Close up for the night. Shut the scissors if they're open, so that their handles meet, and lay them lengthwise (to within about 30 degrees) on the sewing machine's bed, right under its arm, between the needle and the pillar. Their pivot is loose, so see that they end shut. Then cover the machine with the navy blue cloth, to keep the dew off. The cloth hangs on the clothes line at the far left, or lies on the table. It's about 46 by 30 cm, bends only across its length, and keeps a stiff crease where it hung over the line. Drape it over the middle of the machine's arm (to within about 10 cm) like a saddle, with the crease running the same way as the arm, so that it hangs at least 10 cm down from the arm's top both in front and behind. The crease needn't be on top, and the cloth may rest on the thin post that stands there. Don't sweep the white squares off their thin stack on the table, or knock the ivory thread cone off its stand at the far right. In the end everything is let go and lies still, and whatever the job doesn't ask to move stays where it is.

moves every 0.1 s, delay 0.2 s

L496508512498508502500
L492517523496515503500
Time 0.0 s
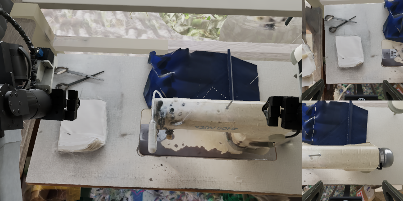C565 R583630308503588547600499495093 L447632313505590544600500490094

L493516523496514503500
L493516528497518503496
L494512531499522503495
L495506525501519502500
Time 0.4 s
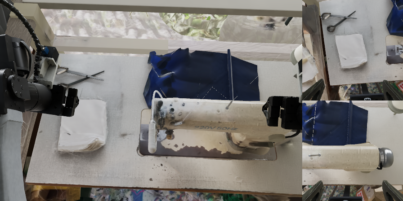C565 R583630308503588547600499495093 L444639319506593536598501479092

L494511528500521502500
L494514529499523503500
L496509525500519502500
L495514527498520502495
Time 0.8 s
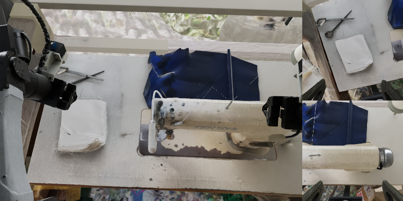C565 R583630308503588547600499495093 L441644327509595531592504461089

L494515528498522503495
L495510523499518502500
L495517522496520502500
L494519523496522502500
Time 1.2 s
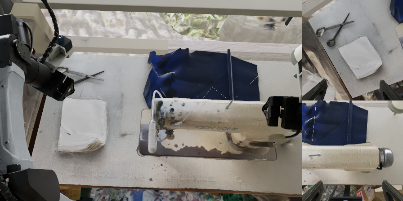C565 R583630308503588547600499495093 L438650337511596526583506445085

L495514520497518502500
L495521519495519502500
L494523519495520503500
L495518517496518503500
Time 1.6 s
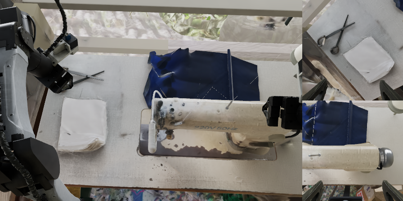C565 R583630308503588547600499495093 L435656344512597521572506431085

L494525517495519504495
L493528517494520506495
L494523515495518505500
L494528516495518506500
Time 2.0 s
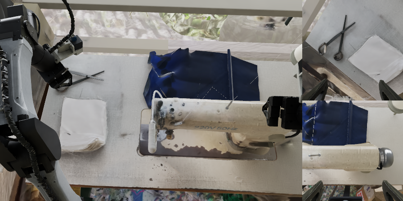C565 R583630308503588547600499495093 L433663352511598517558508419081

L494531516495519506500
L496528515496518506500
L496532517496519507500
L497531516496519507500
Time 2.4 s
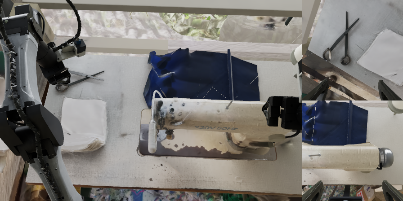C565 R583630308503588547600499495093 L429672359507599513543509410081

L496529518497518507500
L498521512498513504500
L498519509498512504500
L498515507498510503500
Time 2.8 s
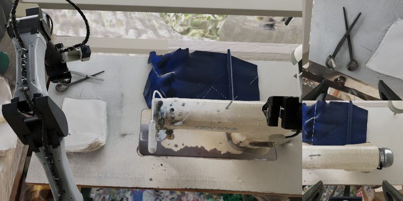C565 R583630308503588547600499495093 L428681365503599510528509404081

L499515509498510503500
L500517507497509503500
L502517503496508502500
L502515501496507502500
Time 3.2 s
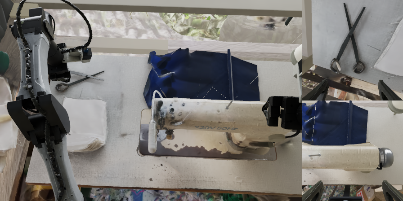C565 R583630308503588547600499495093 L426684369499599511518511402081

L501512502497506501500
L501512502497505501500
L502513501496505501500
L503513498495504500500
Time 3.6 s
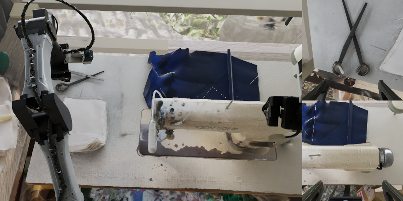C565 R583630308503588547600499495093 L426686371498599512514512402081

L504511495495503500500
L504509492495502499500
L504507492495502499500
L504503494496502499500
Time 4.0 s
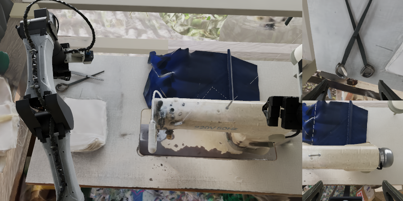C565 R583630308503588547600499495093 L425689372497599510512511401081

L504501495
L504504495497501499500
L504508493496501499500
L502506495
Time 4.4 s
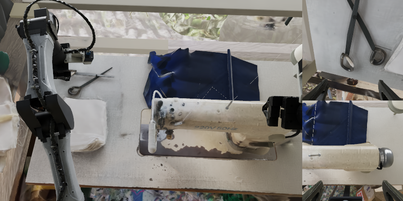C565 R583630308503588547600499495093 L426688372497599510510511401081

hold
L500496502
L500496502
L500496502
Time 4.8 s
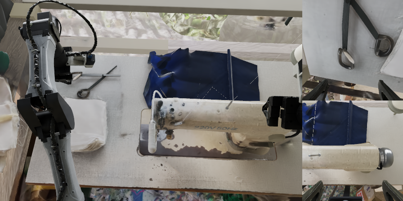C565 R583630308503588547600499495093 L426690370498600506510507401081

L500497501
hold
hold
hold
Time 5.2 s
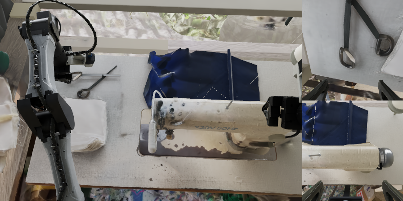C565 R583630308503588547600499495093 L426690370498600507510507401081

L513507501499493500500
L526515502497487499500
L525514502498487499500
L529513505499483500506
L529519503497479500506
L521513504499481501500
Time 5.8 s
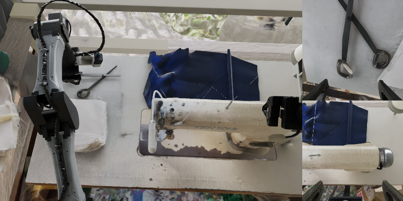C565 R583630308503588547600499495093 L436694370499600503517503402082

L516520504498483501500
L515528503498484501500
L508533501497487501500
L504534501498491501500
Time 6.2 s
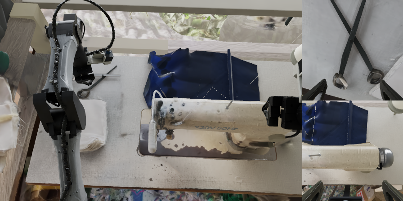C565 R583630308503588547600499495093 L443696371499600503532503405086

L499527504500494501500
L497525505501496501500
L496517505502497501500
L496513504501497501500
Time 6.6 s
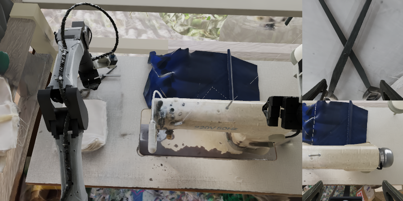C565 R583630308503588547600499495093 L445704370499600499537500407086

L497507504501498501495
L497504504501498501495
L497504503501498501492
L496504503501498501492
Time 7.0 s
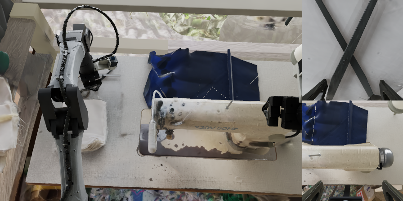C565 R583630308503588547600499495093 L445707370499600499537500407082

L497504502501498501492
L498504501500499501492
L499504499499499501492
L499504498499499501492
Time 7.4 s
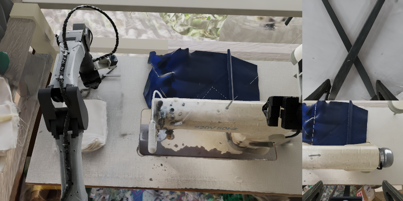C565 R583630308503588547600499495093 L444707372499600501539502408069

L499504498499500501492
L499504498499500500492
L499504498499500500492
L500504499499500500492
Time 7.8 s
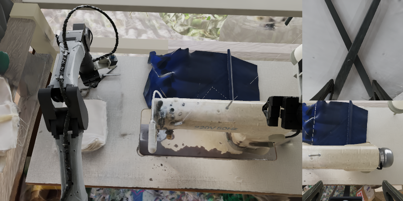C565 R583630308503588547600499495093 L444707371498600501539501408059

L500503499499501500492
L500503500500500500492
L500503501500500500492
L500503501500501500492
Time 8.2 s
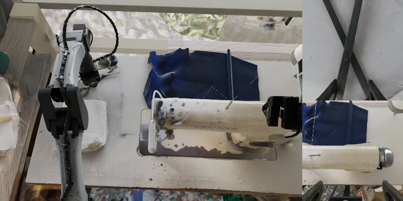C565 R583630308503588547600499495093 L444707370499600499539500408048

L500503503501500500492
L500502503501500500492
L500502503501501500492
L500502503501500500495
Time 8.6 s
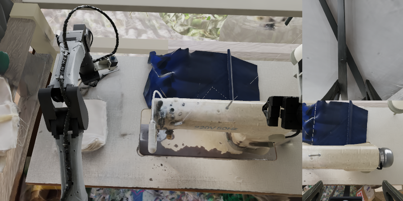C565 R583630308503588547600499495093 L445707370499600499539499408041

L500502503501500500495
L500492500501500500506
L500481496
L500471492
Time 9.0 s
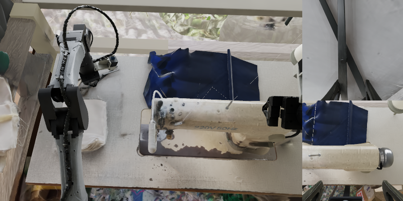C565 R583630308503588547600499495093 L445707370499600499539499408041

L501461488
L501462489
L501463490
L500463492
L500463492
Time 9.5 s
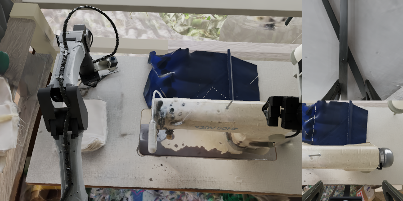C565 R583630308503588547600499495093 L444707369499600498539499408040

L500463493
L501463493
L501463494
L500466497504501501500
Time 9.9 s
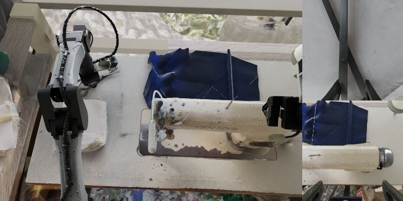C565 R583630308503588547600499495093 L445706368499600497539498408040

L500475499504500501500
L500487501
hold
L499508500
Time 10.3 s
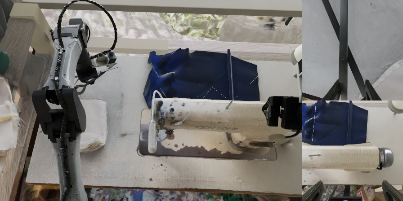C565 R583630308503588547600499495093 L445695368498600502539502408040

L499508501
L500508501
L500508501
L500508501
L500507501
L500507501
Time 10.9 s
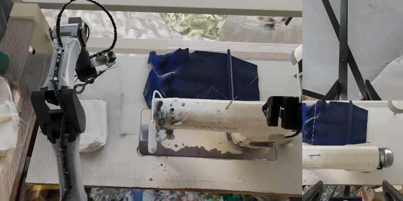C565 R583630308503588547600499495093 L444695367498600501539502408040

L500506501
L500506500
L500504500
hold
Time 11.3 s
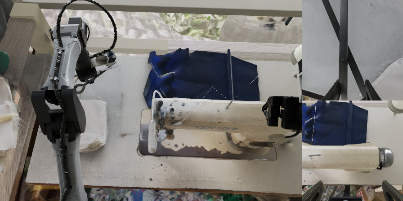C565 R583630308503588547600499495093 L444697367498600501539502408040

hold
L500498500
L500498500
L500498500
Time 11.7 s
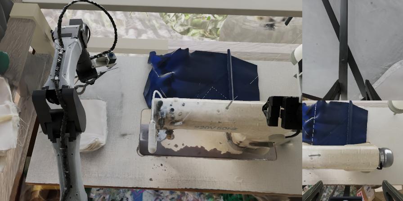C565 R583630308503588547600499495093 L444698367498600500539501408040

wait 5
L501495486503503500500
L502491472505505501500
L503482461509508502500
L501469486514507502500
L501465495519508502500
L502472492519509503500
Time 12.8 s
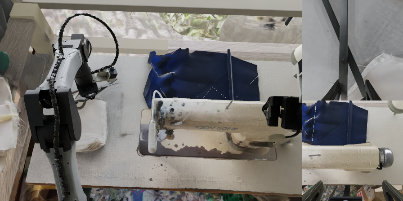C565 R583630308503588547600499495093 L445700351498600495537496407040

L504481473515511503500
L503482482511509503500
L504480487514509503500
L505481487516509503500
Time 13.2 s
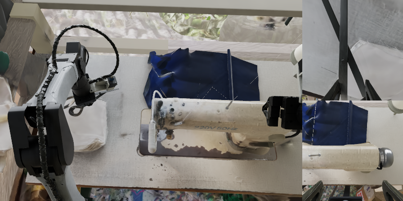C565 R583630308503588547600499495093 L446695341496600505530506405040

L507484473515510503500
L509482469515510503500
L509482473518509503500
L509484476518509503500
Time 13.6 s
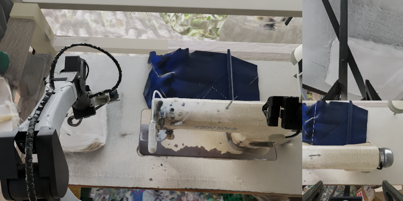C565 R583630308503588547600499495093 L448693330495599515523515404040

L511487476517508503500
L512489477517508503500
L512491478517507502500
L513492476517506502500
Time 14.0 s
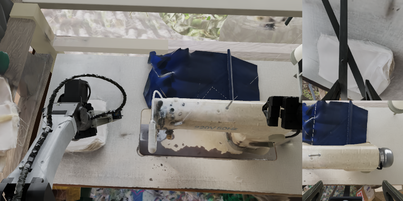C565 R583630308503588547600499495093 L452691317494596527516527405040

L513492476518505502500
L514493478517505502500
L515493478517503502500
L517494478517502501500
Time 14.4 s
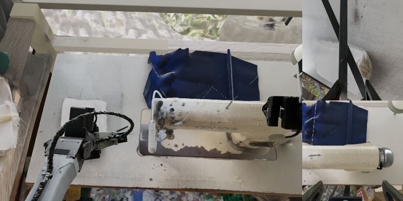C565 R583630308503588547600499495093 L456691304495592539508539408040

L516495479515501501500
L518496479513498501500
L521497479512496501500
L520497482511495501500
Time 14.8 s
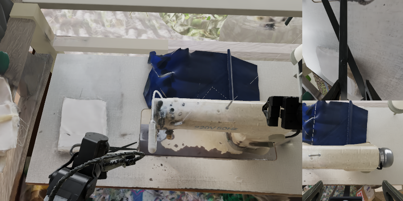C565 R583630308503588547600499495093 L464691294498586551500551414040

L521497486511492500500
L522497490511489500500
L520496495511488500500
L526494499512487498500
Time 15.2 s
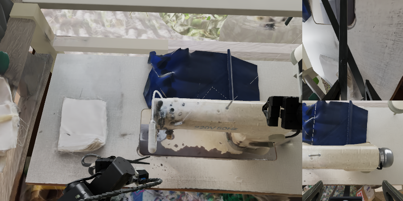C565 R583630308503588547600499495093 L476693284499583556492555417040

L532488504513487495500
L534485507513489494500
L539486506513491492500
L542488505512492492500
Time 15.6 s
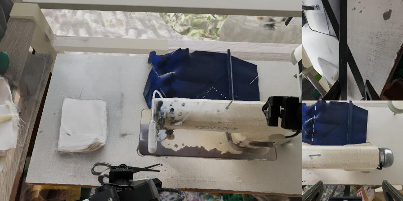C565 R583630308503588547600499495093 L483695281492581558494557418040

L540489505512494493500
L542490508511495494500
L543491509510496494500
L541492510509497495500
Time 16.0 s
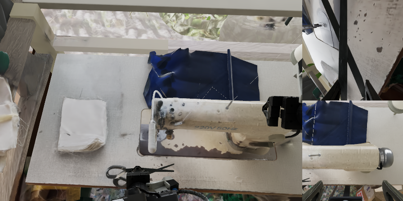C565 R583630308503588547600499495093 L496695281491578562500562421040

L544492513508499494500
L545493516508500494500
L544493517508501495500
L546494520507502495500
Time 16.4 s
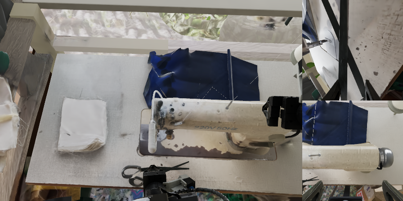C565 R583630308503588547600499495093 L508696282494577563503563423040

L546494523507503496500
L543494524507503497500
L541495529506505499500
L539496533506506501500
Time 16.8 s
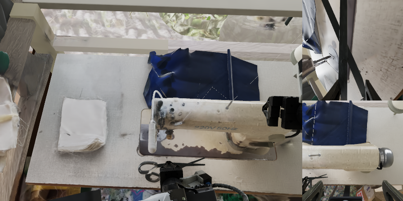C565 R583630308503588547600499495093 L520697286498577564505564423040

L533495532506506501500
L531497535505508503500
L529497536505510505500
L526497534504509505500
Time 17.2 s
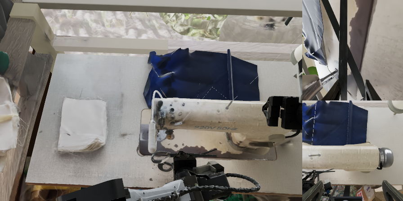C565 R583630308503588547600499495093 L529698296499576566500566424040

L524498532504509504500
L521498527503508504500
L519499526503507503500
L518498523503506502500
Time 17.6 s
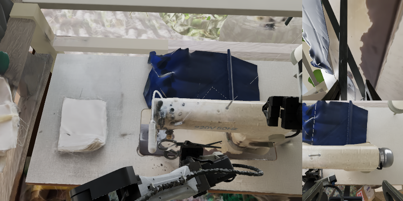C565 R583630308503588547600499495093 L533699304499575566492566425040

L514497517503505501500
L513496515503504500500
L511496515503503499500
L511497517503503499500
